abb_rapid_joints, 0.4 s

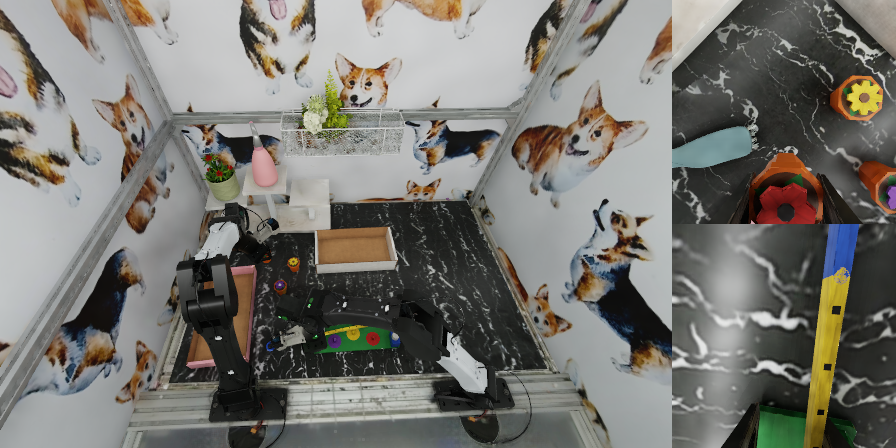R joints 69 133 108 -58 -5 -34, 151 145 22, -5 14 -99, 97 24 -2, 36. L joints 8 115 90 -52 21 52, 438 304 92, 27 -31 -91, -73 -69 2, 41. Camera -121 78 895, 65 -3 -76, -4 -100 0
T_ROB_R: MoveAbsJ [68.9,133.2,107.5,-57.9,-5.3,-33.8], vmax, fine, tool0;
T_ROB_R: g_MoveTo 36.0;
T_ROB_L: MoveAbsJ [8.1,115.1,90.3,-51.7,20.7,51.5], vmax, fine, tool0;
T_ROB_L: g_MoveTo 41.5;

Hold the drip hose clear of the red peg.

T_ROB_R: MoveAbsJ [72.5,119.2,88.4,-55.2,-5.0,-55.9], vmax, fine, tool0;
T_ROB_R: g_MoveTo 35.8;
T_ROB_L: g_MoveTo 0.0;
